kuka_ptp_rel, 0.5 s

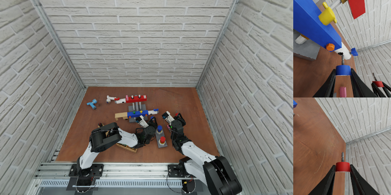R joints 22 59 13 28 37 -51, 312 -289 144, 93 -28 -25, 8 -51 85, 32. L joints -66 126 63 44 -48 -76, 320 -116 81, 94 -28 -21, 5 -50 86, 31. Camera -140 -73 889, 64 1 -77, 1 -100 0

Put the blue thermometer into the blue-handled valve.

R: PTP_REL {A1 0.00, A2 0.02, A3 0.00, A4 -0.01, A5 0.05, A6 0.00}
R: GRIP(0.0)
L: PTP_REL {A1 -0.10, A2 -0.02, A3 0.01, A4 -0.11, A5 -0.09, A6 -0.05}
L: GRIP(0.0)
